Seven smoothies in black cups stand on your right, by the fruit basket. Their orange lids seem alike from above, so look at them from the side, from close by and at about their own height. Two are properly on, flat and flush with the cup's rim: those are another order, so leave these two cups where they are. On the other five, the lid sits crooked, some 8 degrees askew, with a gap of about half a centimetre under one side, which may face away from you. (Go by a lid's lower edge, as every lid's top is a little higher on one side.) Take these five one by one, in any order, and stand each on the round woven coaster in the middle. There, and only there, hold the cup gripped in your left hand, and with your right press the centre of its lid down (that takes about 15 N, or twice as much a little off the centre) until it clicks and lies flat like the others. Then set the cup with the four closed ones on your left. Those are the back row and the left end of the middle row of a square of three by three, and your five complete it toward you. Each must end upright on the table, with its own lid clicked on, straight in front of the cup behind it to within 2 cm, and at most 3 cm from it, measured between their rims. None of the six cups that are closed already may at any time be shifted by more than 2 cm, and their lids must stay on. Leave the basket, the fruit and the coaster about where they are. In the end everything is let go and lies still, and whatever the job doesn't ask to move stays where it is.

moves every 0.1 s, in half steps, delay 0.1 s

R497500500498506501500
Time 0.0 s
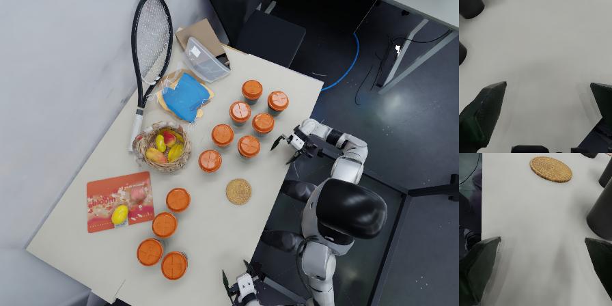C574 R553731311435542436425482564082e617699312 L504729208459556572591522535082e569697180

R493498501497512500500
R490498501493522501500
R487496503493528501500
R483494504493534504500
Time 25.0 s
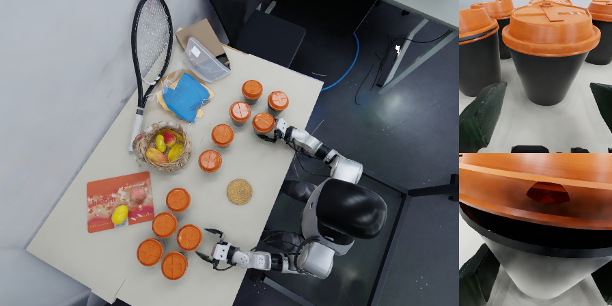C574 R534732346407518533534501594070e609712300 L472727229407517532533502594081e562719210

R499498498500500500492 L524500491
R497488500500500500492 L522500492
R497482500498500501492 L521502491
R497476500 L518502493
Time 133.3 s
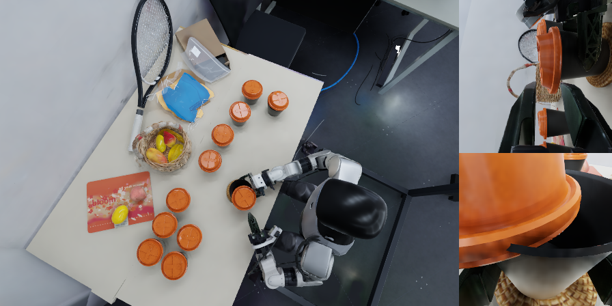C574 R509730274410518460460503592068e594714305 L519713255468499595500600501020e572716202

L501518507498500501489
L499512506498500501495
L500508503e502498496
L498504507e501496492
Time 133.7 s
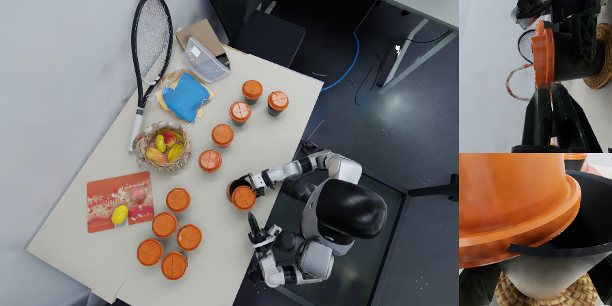C574 R509730274410518460460503592068e594714305 L520715256468499595499600501002e572717204

L499504511
L496502517
L494500518
L494500521
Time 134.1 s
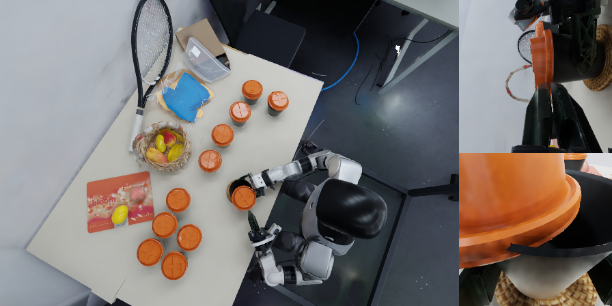C574 R509730274410518460460503592068e594714305 L519715257469499595500600501002e572716203

L495502519
L497502521
L494502521
L496500517
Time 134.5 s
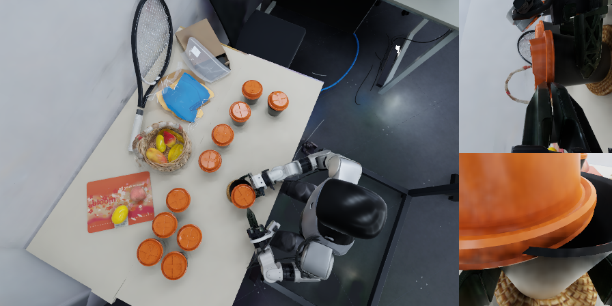C574 R509730274410518460460503592068e594714305 L518715260469499595500600501002e571717205

L496502514
L497502515
L497500515
L497500515
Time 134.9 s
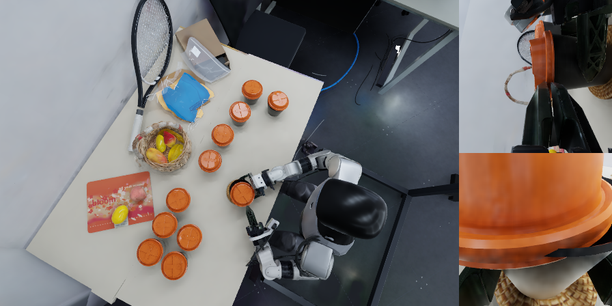C574 R509730274410518460460503592068e594714305 L518715262469499595500600501002e570718206

L499500511
L499500508
L499500506
L499500506
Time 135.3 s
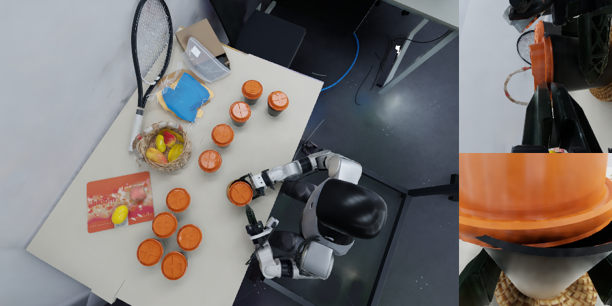C574 R509730274410518460460503592068e594714305 L517716262468500595500600500002e570718207

L499500506
L501500504
L501500504
hold
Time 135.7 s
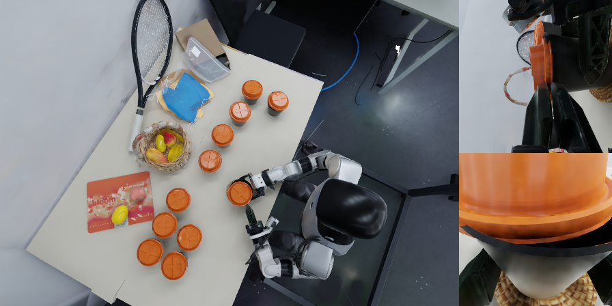C574 R509730274410518460460503592068e594714305 L517716263469500595500600500002e570718207

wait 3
L498500491
L495500481
L482500469500496500500
L471496462502492499500
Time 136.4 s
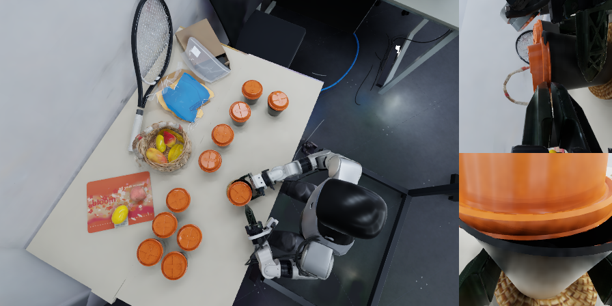C574 R509730274410518460460503592068e594714305 L517716262468501595499600499002e569718206

L454496470504488499500
L441494479504486499500
L435496497503486500500
L434500508499486498500
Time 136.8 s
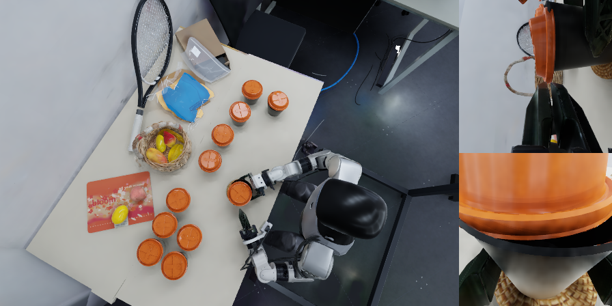C574 R509730274410518460460503592068e594714305 L509715258463499593499600500002e565718205

L457504507499490498500
L469508516499494496500
L474506522500496497500
L477502522
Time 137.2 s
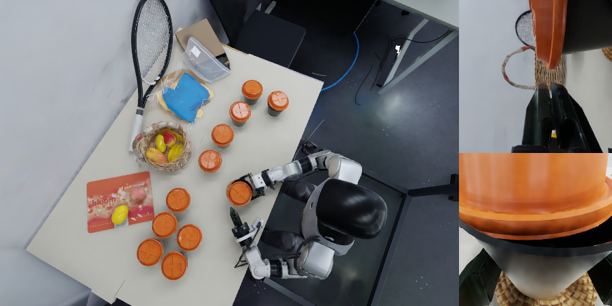C574 R509730274410518460460503592068e594714305 L502715261459499591499600500002e560719207

L485506520
L491504520
L494502515
L499502511
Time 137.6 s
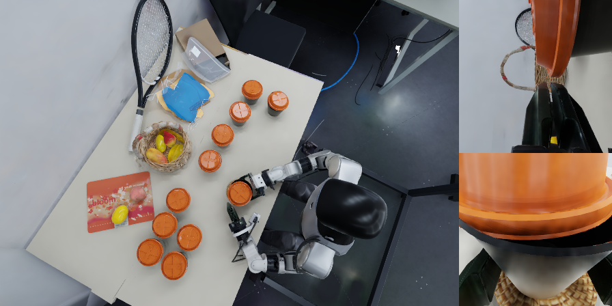C574 R509730274410518460460503592068e594714305 L499715265458499591500600501002e558719210

L505502509
L509500511
L509498508
L508500509
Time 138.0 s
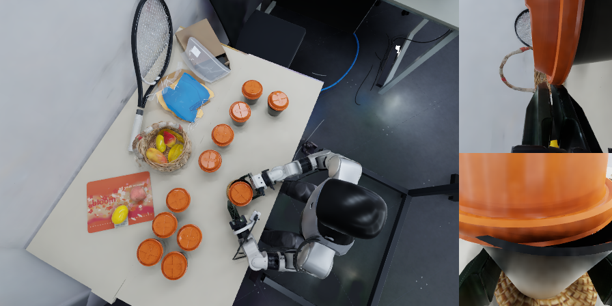C574 R509730274410518460460503592068e594714305 L500715266458499591500600501002e559720212

L506500508
L506500508
L507500505
L507500505
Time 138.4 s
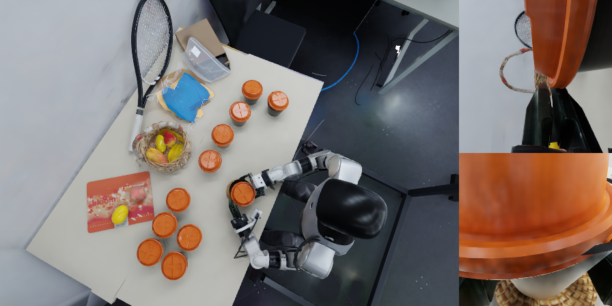C574 R509730274410518460460503592068e594714305 L501715267457499590500600501002e560720213

L504500505
L503500503
hold
hold
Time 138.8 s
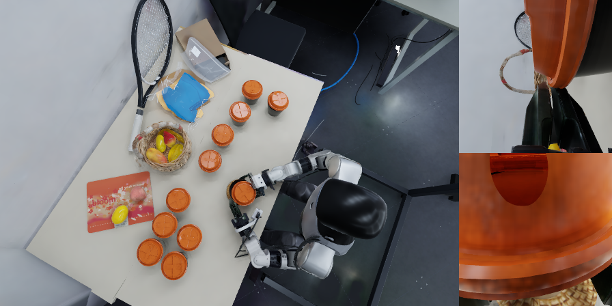C574 R509730274410518460460503592068e594714305 L502715268457500590500600500002e561720213

hold
L499500490500500500524
L499500477500500500524
L509496464500502500514
L517490452503504500500
